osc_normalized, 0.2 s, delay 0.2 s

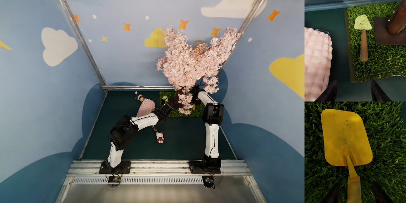R 555 -393 32, 26 -30 -92, -28 -94 22, 53. L 403 -27 107, 75 -10 -66, -15 -99 -1, 53. Camera -57 67 799, 64 -1 -77, 0 -100 1

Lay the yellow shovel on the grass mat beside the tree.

[-0.182, 0.017, 0.103, -0.015, -0.039, 0.016, -0.15, 0.000, 0.000, 0.000, 0.000, 0.000, 0.000, -0.15]
